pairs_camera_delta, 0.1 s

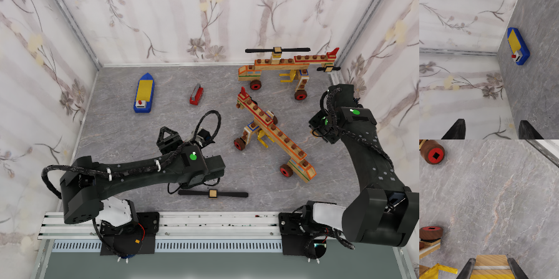R 381 -37 826, 18 5 98, 69 70 -16, 31. L -132 -13 743, -42 -65 63, 24 59 77, 49. Camera 879, -2 -47 -88

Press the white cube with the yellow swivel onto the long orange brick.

R: position x=-41 y=+3 z=-35 rotation rx=-1.9 ry=-2.2 rz=+6.3 grip=-31 | L: position x=+0 y=+0 z=+0 rotation rx=+0.1 ry=-0.1 rz=+0.0 grip=-1
